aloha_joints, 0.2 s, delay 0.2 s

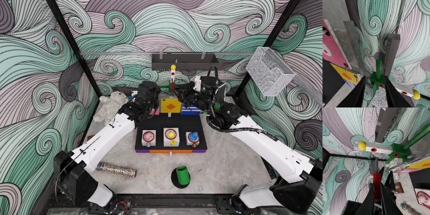R joints 36 88 89 -12 -2 79, 387 -3 407, 77 62 -19, -2 -26 -96, 15. L joints -32 91 86 -18 -20 -102, 443 90 332, 91 -18 -37, 37 -1 93, 39. Camera -55 59 792, 65 0 -76, 0 -100 0
[-0.560, 1.591, 1.497, -0.312, -0.341, -1.778, 0.40, 0.632, 1.532, 1.549, -0.213, -0.036, 1.379, 0.16]

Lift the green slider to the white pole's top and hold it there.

[-0.560, 1.591, 1.497, -0.312, -0.341, -1.778, 0.39, 0.628, 1.524, 1.555, -0.205, -0.047, 1.370, 0.00]
